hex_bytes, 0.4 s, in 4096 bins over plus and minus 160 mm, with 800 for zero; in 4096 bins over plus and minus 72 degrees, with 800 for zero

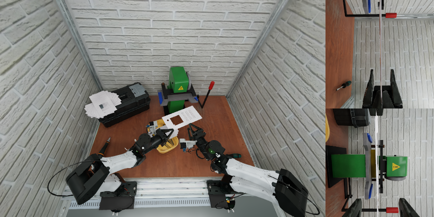R 177 664 383, -45 0 89, -1 -100 0, 47. L 70 668 362, 82 0 57, 0 -100 0, 2. Camera 900, 2 79 62, 100 -3 0

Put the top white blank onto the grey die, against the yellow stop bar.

80080080080480080381D8077E980080C8067FEFFF
